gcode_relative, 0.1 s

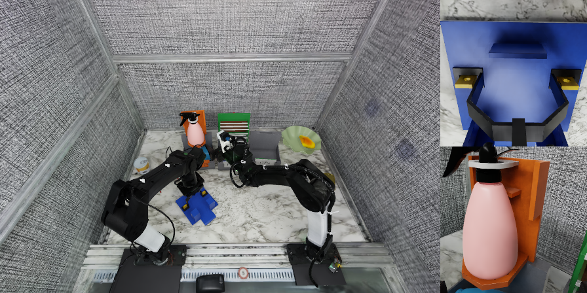R 424 85 233, 79 62 2, 61 -79 6, 92. L 229 184 104, -2 -4 -100, 64 -77 2, 36. Camera -156 56 856, 66 1 -75, -1 -100 -2

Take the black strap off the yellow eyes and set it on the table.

T1 G91 G1 X0.0 Y0.0 Z0.0 A0.0 B0.0 C0.0 S93.1
T2 G91 G1 X0.0 Y-0.3 Z0.4 A0.0 B0.0 C0.0 S36.2
